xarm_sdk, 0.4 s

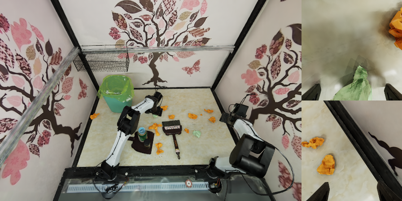R 306 -491 126, 51 -34 -79, -53 -85 3, 70. L 443 29 18, 21 -8 -97, -30 -95 1, 90. Camera -125 56 888, 63 0 -77, -2 -100 -1
right.set_servo_cartesian([306.5, -491.5, 126.1, 178.1, -37.9, -30.7])
right.set_gripper_position(641)
left.set_servo_cartesian([442.9, 28.5, 17.8, 179.2, -13.2, -17.2])
left.set_gripper_position(824)

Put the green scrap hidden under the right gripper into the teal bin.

right.set_servo_cartesian([310.0, -487.6, 131.8, 179.6, -40.0, -30.2])
right.set_gripper_position(646)
left.set_servo_cartesian([443.7, 32.4, 12.6, 180.3, -13.3, -16.5])
left.set_gripper_position(830)
